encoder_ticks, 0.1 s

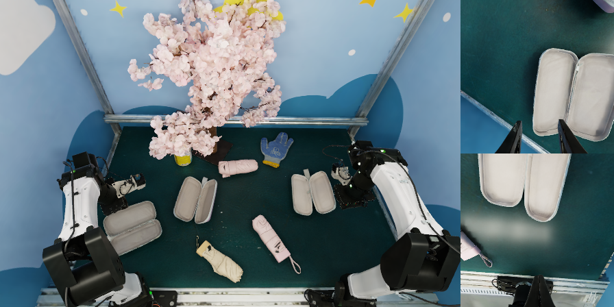R joints 0 85 79 -83 -1 -13, 248 -322 173, -1 0 -100, 15 -99 0, 0. L joints 27 83 67 -59 12 84, 280 402 134, 29 -10 -95, -82 -53 -20, 37. Camera -122 67 891, 63 -3 -78, -1 -100 3
2048,3018,2944,1103,2040,1903,0,2355,2992,2805,1371,2183,3009,37

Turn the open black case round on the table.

2048,3018,2944,1103,2040,1903,0,2342,3035,2844,1315,2112,3038,36
